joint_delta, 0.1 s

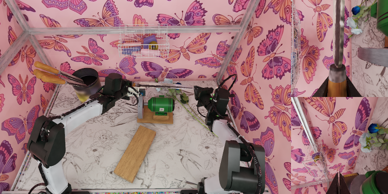R joints -9 84 48 25 -25 89, 454 -309 250, 95 27 -18, -19 1 -98, 2. L joints -31 108 84 0 -1 77, 492 15 238, 79 -45 -41, -46 1 -89, 25. Camera -119 -51 882, 63 0 -77, -1 -100 -1

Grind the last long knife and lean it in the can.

R508502502496512497498 L503490506465504489475
